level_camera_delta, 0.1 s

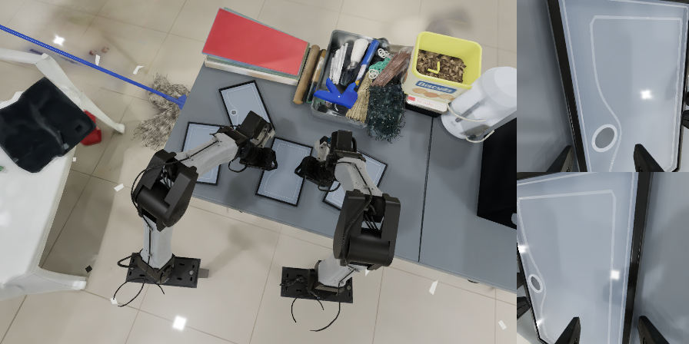R 158 878 320, -42 88 22, 85 47 -24, 48. L 44 877 351, 51 86 1, 81 -48 -35, 49. Camera 902, 1 94 35, 100 -1 0

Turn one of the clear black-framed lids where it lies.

R491506499498499502499 L507506494498501501499
